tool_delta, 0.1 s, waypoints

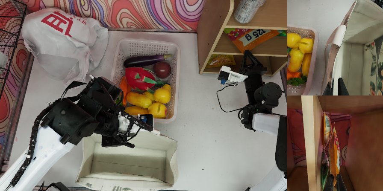R 374 705 463, -8 -13 99, -8 -99 -14, 4. L -30 657 164, 55 84 2, 0 2 -100, 6. Camera 905, 1 92 39, 100 -1 0

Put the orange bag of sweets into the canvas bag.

R500499500500501500496 L491504499498502500494
